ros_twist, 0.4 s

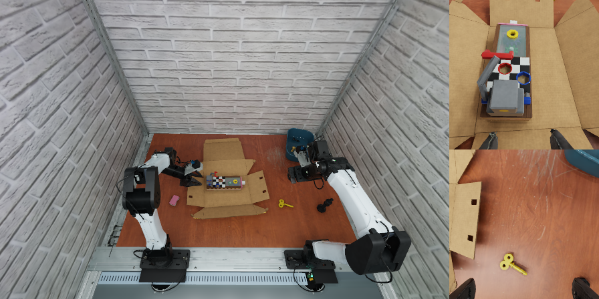R 300 -271 203, 41 8 -91, 18 -98 0, 85. L 330 181 103, 0 -81 -58, -100 -5 7, 42. Camera -124 64 901, 63 -1 -78, 0 -100 1

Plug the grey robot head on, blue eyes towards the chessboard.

right_twist: {linear: {x: 0.000, y: 0.000, z: 0.000}, angular: {x: 0.00, y: 0.00, z: 0.00}}
right_gripper: {position: 0.085}
left_twist: {linear: {x: 0.029, y: -0.011, z: 0.001}, angular: {x: -0.15, y: -0.08, z: 0.00}}
left_gripper: {position: 0.042}
